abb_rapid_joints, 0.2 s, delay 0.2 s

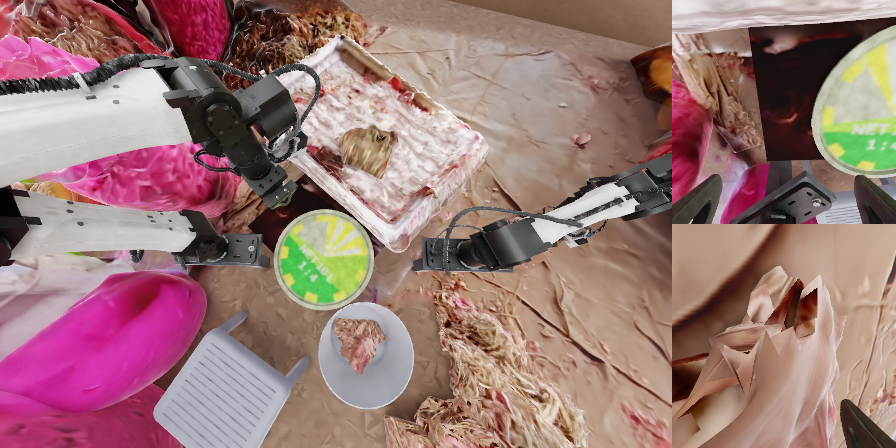R joints -67 176 117 -45 21 51, 102 -709 85, -42 6 -91, -81 42 40, 75. L joints -49 72 52 -68 0 -5, 128 159 451, 1 -2 -100, -70 -71 1, 94. Camera -82 1 896, 27 2 -96, 3 -100 -2
T_ROB_R: MoveAbsJ [-67.2,176.0,117.3,-44.8,21.2,50.8], vmax, fine, tool0;
T_ROB_R: g_MoveTo 74.6;
T_ROB_L: MoveAbsJ [-49.4,72.4,52.1,-68.2,0.2,-4.8], vmax, fine, tool0;
T_ROB_L: g_MoveTo 94.0;

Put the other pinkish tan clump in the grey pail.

T_ROB_R: MoveAbsJ [-64.4,150.0,100.8,-55.3,20.2,46.4], vmax, fine, tool0;
T_ROB_R: g_MoveTo 64.0;
